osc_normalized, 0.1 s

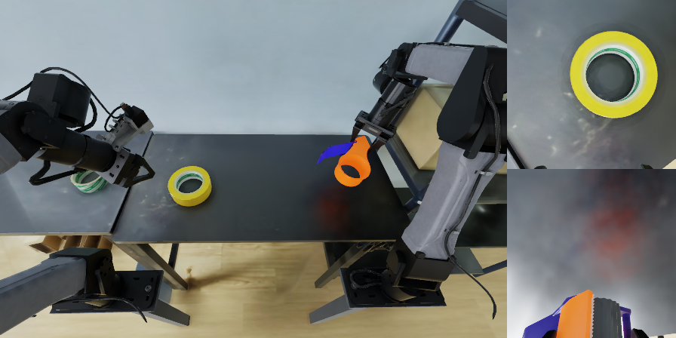R 342 -311 93, -19 25 -95, -59 -80 -10, 45. L 220 252 154, 40 -32 -86, -57 -82 4, 55. Camera -99 10 551, 62 -3 -78, -2 -100 2

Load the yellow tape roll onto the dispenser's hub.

[0.000, 0.000, 0.000, 0.000, 0.000, 0.000, 1.00, 0.002, -0.031, -0.017, 0.017, 0.035, 0.014, -0.18]
